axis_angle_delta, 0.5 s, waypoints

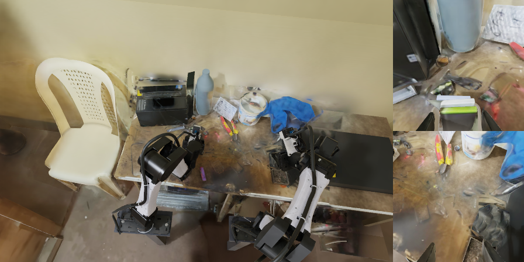R 258 -280 197, 62 28 -73, 40 -92 -1, 44. L 407 53 37, 94 -10 -32, -12 -99 -5, 45. Camera -150 32 970, 53 2 -85, 7 -100 2

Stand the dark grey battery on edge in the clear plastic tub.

right position: 0.0 0.0 0.0
left position: -2.3 0.7 3.7; rotation: -0.62 0.69 0.37 4.4; gripper: 5.4
